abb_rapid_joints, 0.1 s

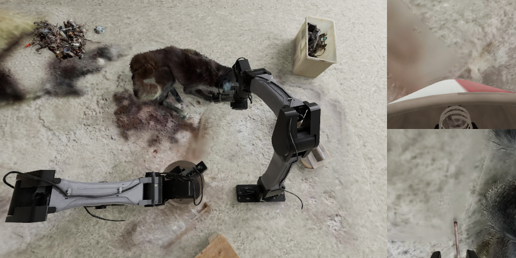R joints 12 113 86 -55 1 -77, 389 -226 59, 11 1 -99, 99 -2 11, 23. L joints -88 82 47 -29 -15 -28, 60 -14 83, 28 -43 -86, -84 -55 0, 21. Camera -8 1 818, 34 -4 -94, -2 -100 4
T_ROB_R: MoveAbsJ [12.2,113.1,85.5,-55.4,1.5,-77.0], vmax, fine, tool0;
T_ROB_R: g_MoveTo 23.0;
T_ROB_L: MoveAbsJ [-88.1,81.5,47.5,-28.6,-14.6,-27.8], vmax, fine, tool0;
T_ROB_L: g_MoveTo 21.1;

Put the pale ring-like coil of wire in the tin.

T_ROB_R: MoveAbsJ [12.1,113.4,86.5,-56.5,1.8,-77.2], vmax, fine, tool0;
T_ROB_R: g_MoveTo 21.7;
T_ROB_L: MoveAbsJ [-88.2,81.7,46.9,-27.1,-15.0,-27.0], vmax, fine, tool0;
T_ROB_L: g_MoveTo 17.1;
